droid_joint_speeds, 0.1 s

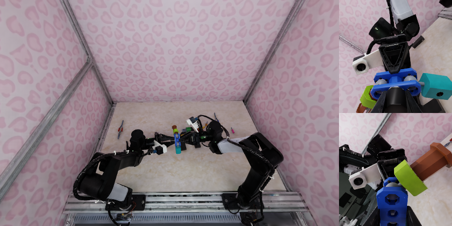R joints 27 102 41 62 -71 51, 261 10 198, -14 99 1, 65 10 -76, 32. L joints -19 83 25 56 63 54, 254 59 199, 15 -99 -2, -62 -8 -78, 24. Camera -133 67 872, 66 0 -75, -1 -100 -1

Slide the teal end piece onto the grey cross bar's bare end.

[-0.02, -0.03, -0.06, -0.10, 0.04, 0.04, 1.00, -0.01, -0.05, -0.01, 0.01, -0.02, 0.07, 1.00]
